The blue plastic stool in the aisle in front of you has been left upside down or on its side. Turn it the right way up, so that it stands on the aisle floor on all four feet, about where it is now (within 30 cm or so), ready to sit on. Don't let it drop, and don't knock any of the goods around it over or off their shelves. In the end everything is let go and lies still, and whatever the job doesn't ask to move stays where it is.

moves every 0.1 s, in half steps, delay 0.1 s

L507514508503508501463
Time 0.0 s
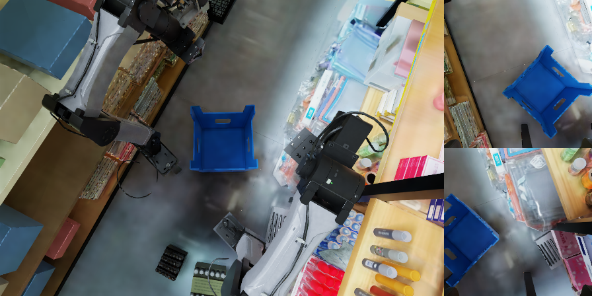C575 R559647281532589532571500429092 L480647359534589531569499428092

L513530515505514502463
L522562522507524505480
L526578526509530504500
L531604531509536504500
L533618534509540504500
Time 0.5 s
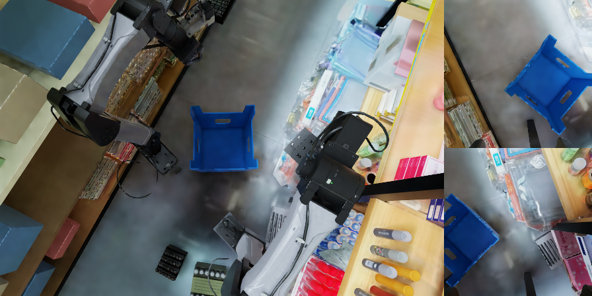C575 R559647281532589532571500429092 L482663361530592524561501420055

L536630535508540502500
L539636540508540502500
L538644543505538502500
L539646545504538500500
L536644544504536500500
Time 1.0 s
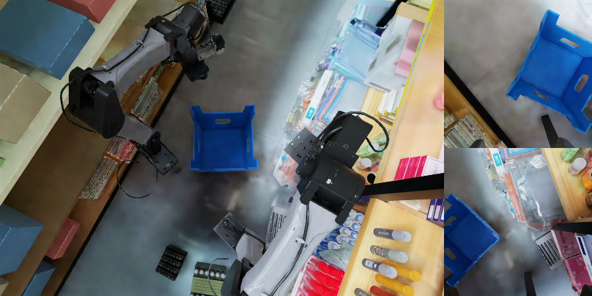C575 R559647281532589532571500429092 L484692364527595515543502410055

L535644542505534497500
L533646539503532498500
L532650537502532496500
L530652533501532497500
L530654529498530497500
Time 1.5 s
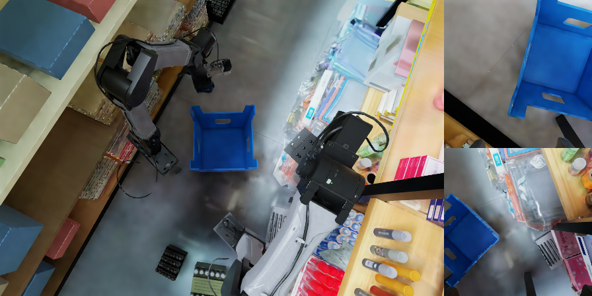C575 R559647281532589532571500429092 L488724368523597505525499403055

L528654521496530498500
L528654516494528497500
L530632517495524496500
L535614517496522493500
L531586510496518493500
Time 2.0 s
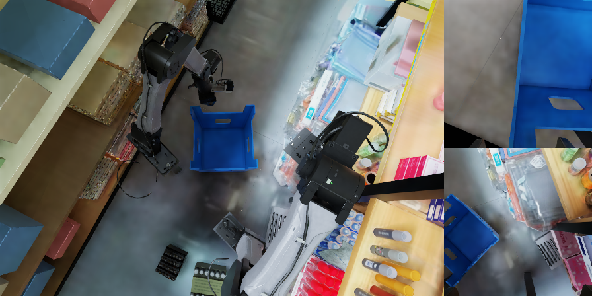C575 R559647281532589532571500429092 L489757369519598494510493401055

L527572503494514494500
L519550494494512497500
L516538488494510497500
L514522488494506497500
L511512487494504497500
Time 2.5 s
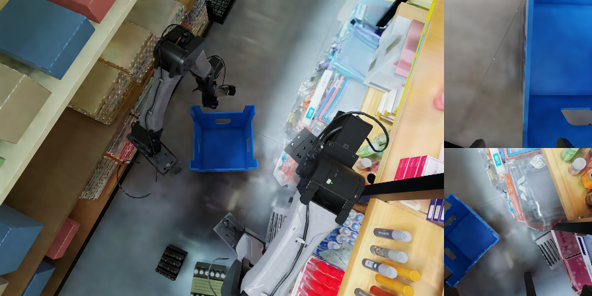C575 R559647281532589532571500429092 L492769370519598493503492400055

L509508488494504497500
L509506488492504498500
L508506486492504498500
L508506486492504498500
L505508481490504499500
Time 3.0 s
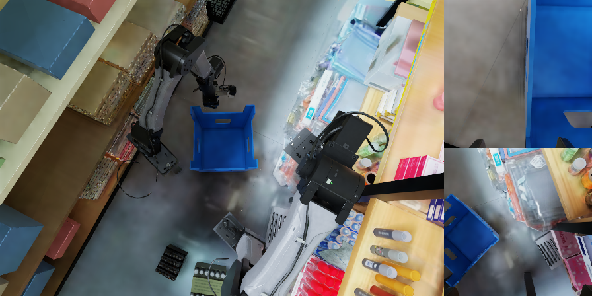C575 R559647281532589532571500429092 L492769371520598494503493400055

L505508481490504499500
L504508482490504499500
L504508482491504500500
L504508482491502500500
L504508482491502500500
L504508482491502500500
L505508484491502500500
L504508482491502500500
L502508483491502500500
L499506482491502500500
L499506482491502500500
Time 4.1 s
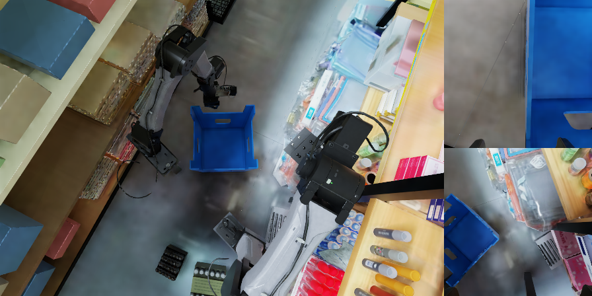C575 R559647281532589532571500429092 L493770371520598494502493400055

L499506482491502500500
L497506483491502500500
L497506483491502500500
L498504485491502500500
L497504486494502501500
L497504486494500501500
L497504486494500501500
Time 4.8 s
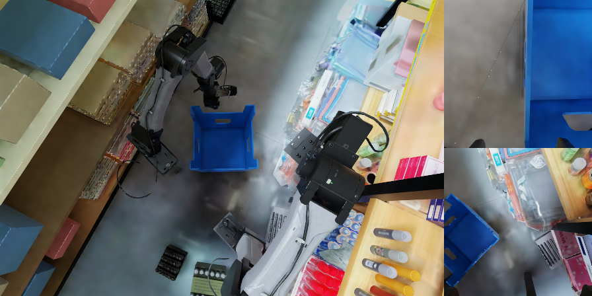C575 R559647281532589532571500429092 L494770371521598493502492400055

L497504486494500501500
L502520483491500500500
L509536479491500500500
L515560478493500499500
L521574481
L523582487
L526582492499494498500
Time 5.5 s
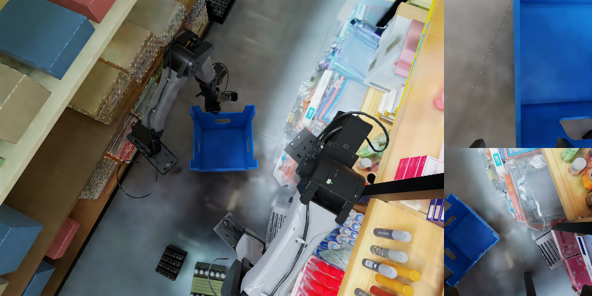C575 R559647281532589532571500429092 L495780367519598489500488401055

L525580495499494498500
L525580495499494498500
L520570495
L514562492
L509546492
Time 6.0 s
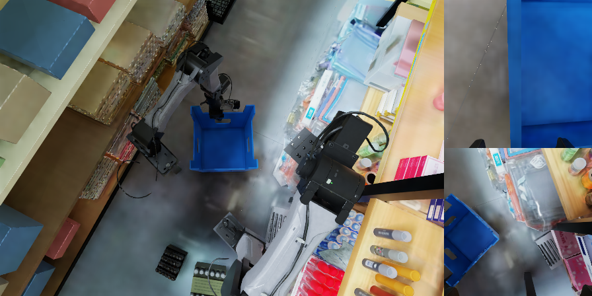C575 R559647281532589532571500429092 L498796365519597488501487401055

L510534494499496498500
L508522498
L506516499
L503510498498498501460
L502508495498498501460
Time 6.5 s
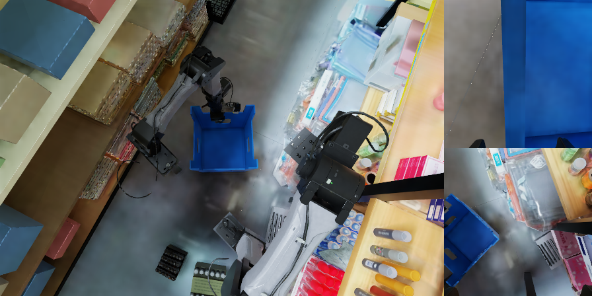C575 R559647281532589532571500429092 L499802365519597488501488401037

L501506493497498502463
L497506490497498502483
L497506490497498502494
L497506490497498502493
L497506490497498502493
L497512490
L497518490
L497516490
L497516490
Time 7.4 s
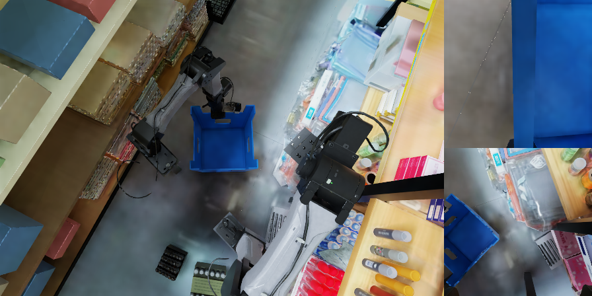C575 R559647281532589532571500429092 L500802365519597489501488401007

L496516489
L496516489
L496516489
L496516489
L496516489
L496516489
L497490479490496499493
L500464468482494496493
L508436477492494493493
L515408489501492490493
L527372515525492491493
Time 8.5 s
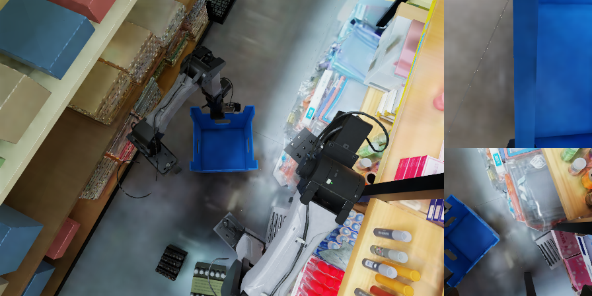C575 R559647281532589532571500429092 L498800363519598489502488401007

L541350544544492489493
L556330562566490483493
L563322570580486480493
L557324560588484477493
L552330547591482478493
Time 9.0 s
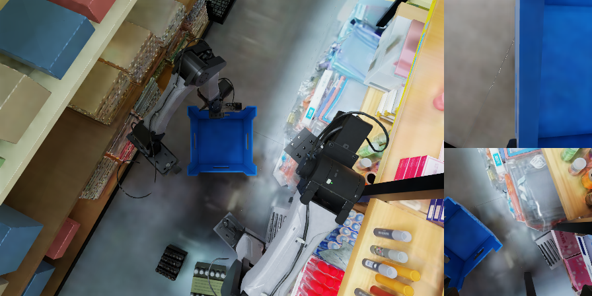C575 R559647281532589532571500429092 L499775363518596521501522402007

L541342532591478478493
L538344527595476476493
L531358519595472473493
L527366515597470472493
L522378506601470470493
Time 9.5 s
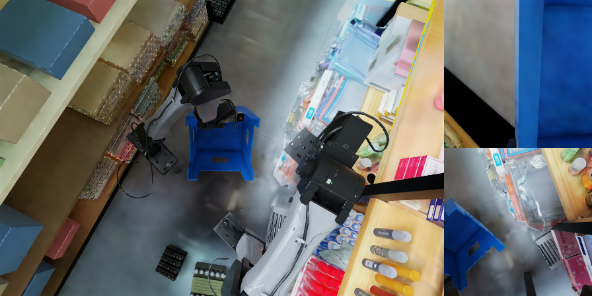C575 R559647281532589532571500429092 L499761355516582555497556417007

L517390497601470470493
L516418491595472469493
L510436490592472471493
L506458499584474473493
L502468503578474476493
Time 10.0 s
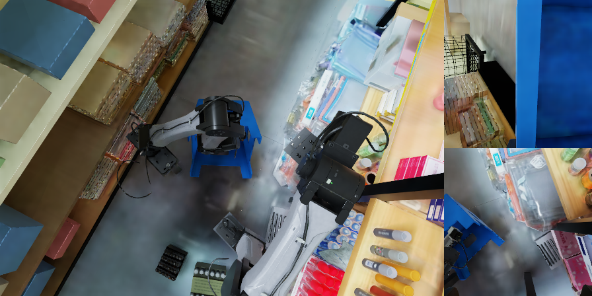C575 R559647281532589532571500429092 L502759345519553583494585447007

L494470506571476476493
L489474504566478479493
L478476498559482487493
L471482493555486496493
L472486488546492504493
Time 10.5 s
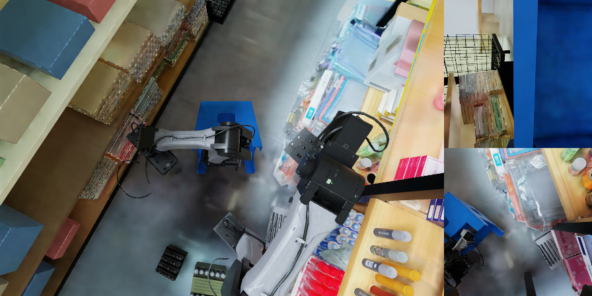C575 R559647281532589532571500429092 L504769341519531593501595469007

L474494487538496506493
L474500491525498507493
L477508492516500507493
L482510496507500505493
L486516499503500505493
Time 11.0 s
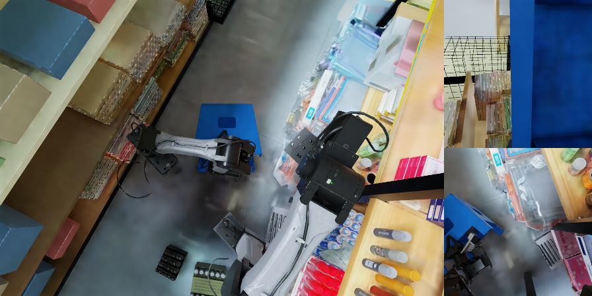C575 R559647281532589532571500429092 L505771336521521596499598479007

L485512502
L486512503
L484512504
L485512506
L485512506
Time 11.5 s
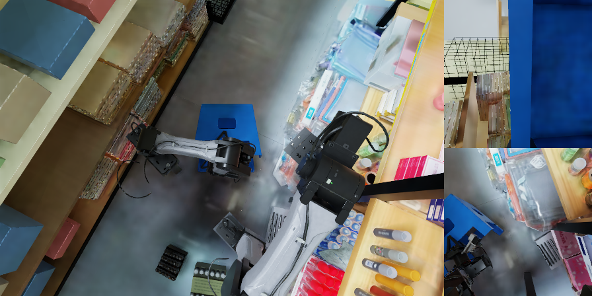C575 R559647281532589532571500429092 L505772336521520596499598480007

L485512506
L486512503
L486512503
L482514505498498505525
L480518505497498506525
L481518499485498506540
L489504493478496506540
L494496481463496507540
L499486470451496507531
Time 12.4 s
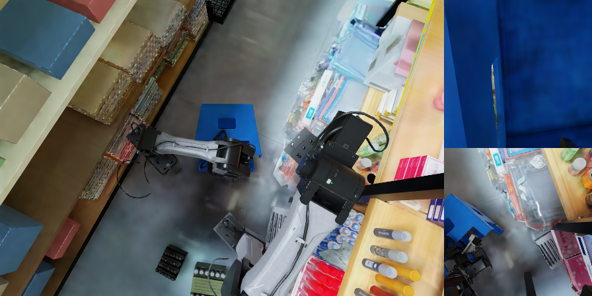C575 R559647281532589532571500429092 L502777335519531593495595469067

L510472460437496506517
L516468454428498507507
L507462459425498513500
L500462468422500517500
L490460478420500520500
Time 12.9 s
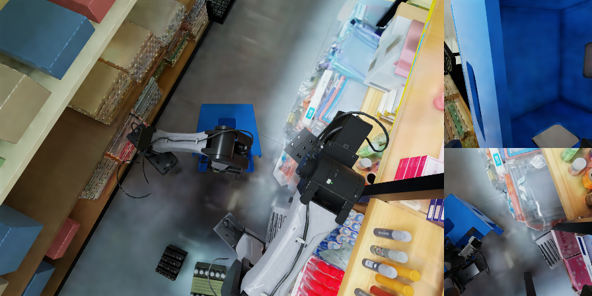C575 R559647281532589532571500429092 L504773327516568571492573432091

L485458481419502523500
L481458483418504521500
L477458483416506522500
L477458488415506521500
L478456490414506519500
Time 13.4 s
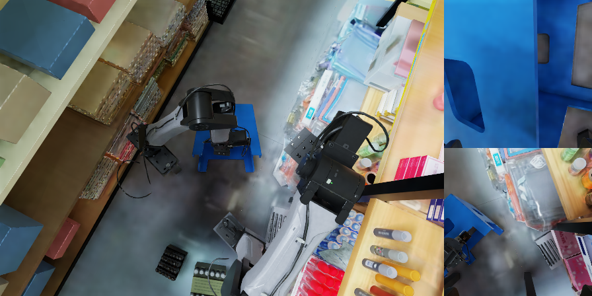C575 R559647281532589532571500429092 L503765327507595529492530405091

L490456494412504515500
L491452496413504513500
L491456500412504511500
L484464500413502513500
L473484497419502516500
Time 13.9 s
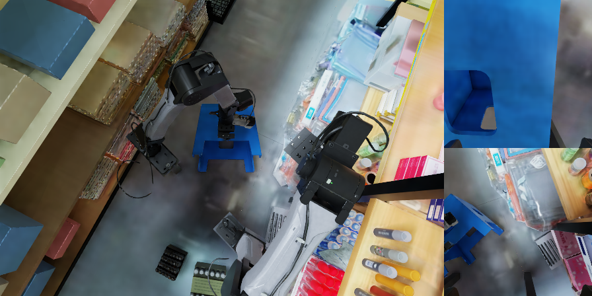C575 R559647281532589532571500429092 L508759336505597478496478402091

L467492491427502516500
L470494487439502514500
L476492491451502512500
L481492490464500509500
L482492492474500508500
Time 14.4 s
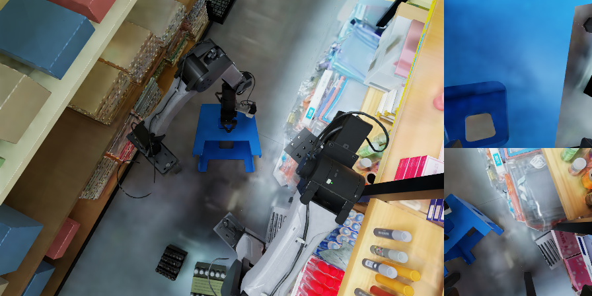C575 R559647281532589532571500429092 L509761341502588452498452412091

L479490487482500508500
L478488485483500507500
L478488482486498508500
L479490484486498508500
L479490484488498507500
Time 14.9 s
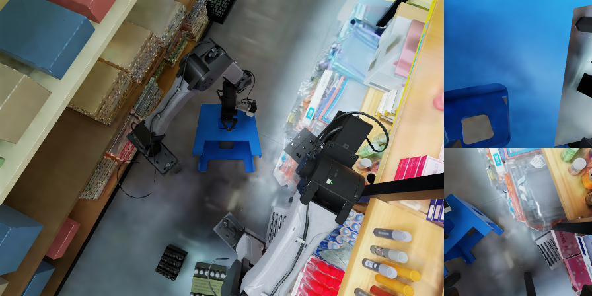C575 R559647281532589532571500429092 L509761342501586449498449414091

L480490486488498507500
L480490486488498507500
L479490487488498507500
L479490487488498507500
L479490487488498507500
L480490486488498507500
L480490486488498507500
L482492489490500506500
L485492490491500505500
L485494490491500505500
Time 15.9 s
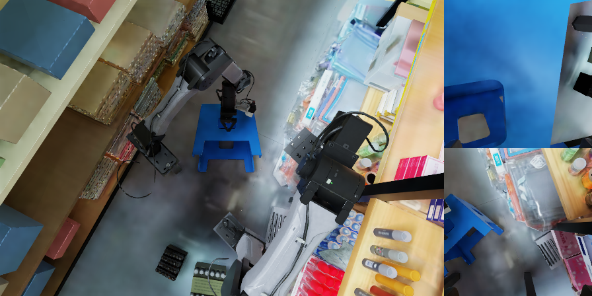C575 R559647281532589532571500429092 L508761341501585447499447415091

L485494490492498507500
L485494490492498507500
L487492489494498506500
L487492489494498506500
L486494492494498506500
L485494490494498506500
L486492492494498506500
L487492489494498506500
L487494489494498506500
L487492489494498506500
L486508471493498504500
L485524453493498504500
L484548435494498506500
L491566427494500506500
L494568432496500505500
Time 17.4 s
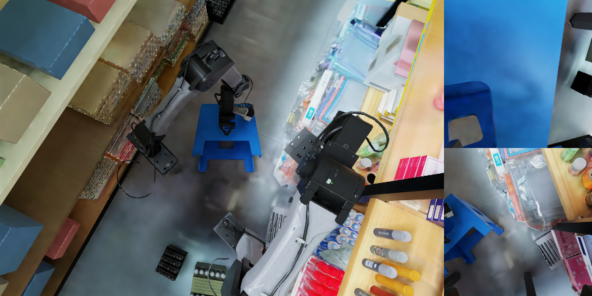C575 R559647281532589532571500429092 L506766334498583445499445417091

L493558444
L492540461498496504500
L493530472498496504500
L494520478498496504500
L493512479496498505500
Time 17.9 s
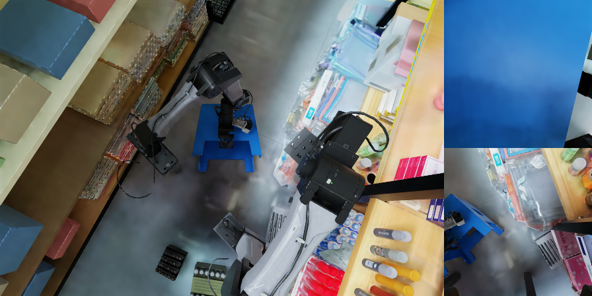C575 R559647281532589532571500429092 L505775327496583444499444417091

L493506483495498503460
L491502484495498503460
L492500486497498502460
L492494491498498504460
L492494491498498504460
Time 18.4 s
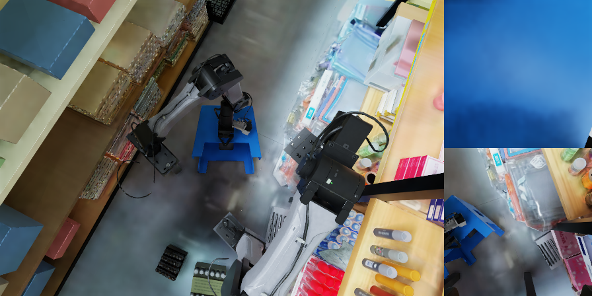C575 R559647281532589532571500429092 L504776326496582443499443418062

L492494491498498504460
L492494491
L493494492
L493494492
L493496492
L493496492
L493494492
L493496492
L493496492
L500482500499498498490
L507468508502496495490
L510450513511498496490
L517432522522500494490
L532416537540500493490
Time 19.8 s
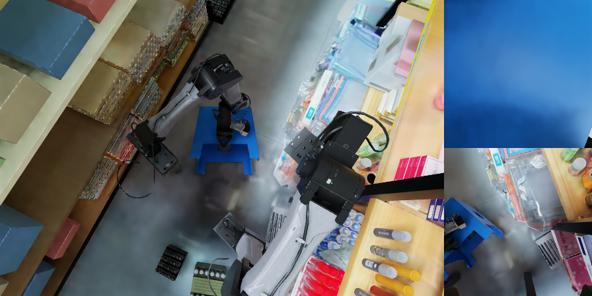C575 R559647281532589532571500429092 L502775324496582443501443418061

L548412553558502488490
L562420561575504483490
L566432564586504481490
L565446562592502480490
L562456564597500480490
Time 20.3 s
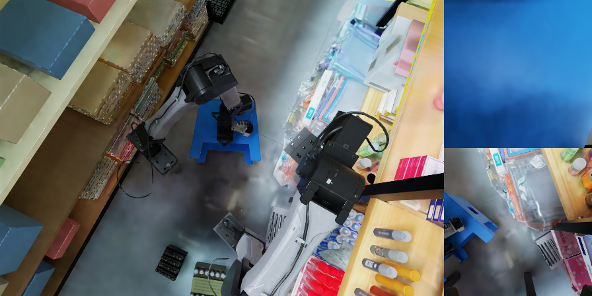C575 R559647281532589532571500429092 L504764324496594466496466406061

L562464568599496476490
L566464575602494472490
L566474580604494469490
L568480583605494466490
L572486586607494462490
